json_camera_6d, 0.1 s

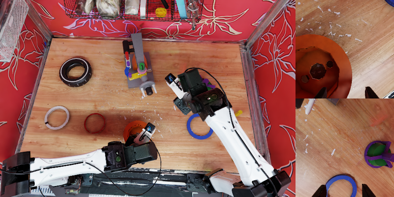R 145 -2 744, -5 -6 100, 73 -68 0, 46. L -15 189 776, 31 -5 95, 82 52 -24, 46. Camera 890, -1 -38 -93
{"right": {"position": [0.145, -0.002, 0.744], "rotation": [-0.682, -0.727, -0.080, 0.729, -0.684, -0.001], "gripper": 0.046}, "left": {"position": [-0.015, 0.189, 0.776], "rotation": [0.483, -0.852, -0.201, 0.818, 0.521, -0.244], "gripper": 0.046}}

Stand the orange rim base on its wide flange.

{"right": {"position": [0.145, -0.002, 0.744], "rotation": [-0.682, -0.727, -0.080, 0.729, -0.684, -0.001], "gripper": 0.045}, "left": {"position": [-0.016, 0.188, 0.777], "rotation": [0.484, -0.849, -0.212, 0.822, 0.524, -0.224], "gripper": 0.045}}
